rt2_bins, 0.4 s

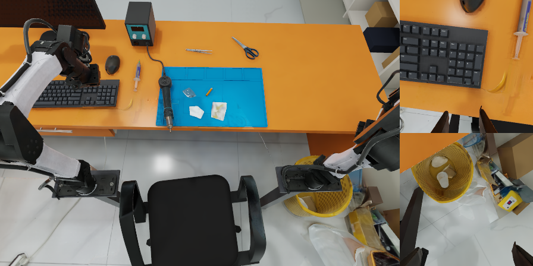R 111 -625 73, -19 -27 -94, -45 -83 33, 91. L 333 378 152, 33 3 -94, 12 -99 0, 29. Camera -185 15 841, 42 -2 -91, -2 -100 1

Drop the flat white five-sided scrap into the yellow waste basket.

0 165 157 133 132 123 154 0 128 128 128 128 128 128 171
